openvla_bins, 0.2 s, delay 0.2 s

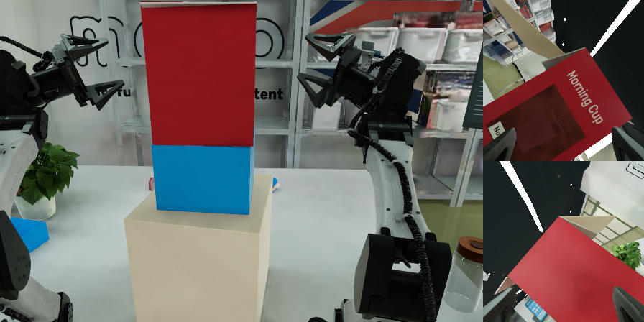R 130 -201 643, -75 -56 34, 0 53 85, 94. L -267 -196 663, 85 -43 31, -4 -63 -78, 94. Camera 638, 1 -94 -34

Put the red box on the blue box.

done
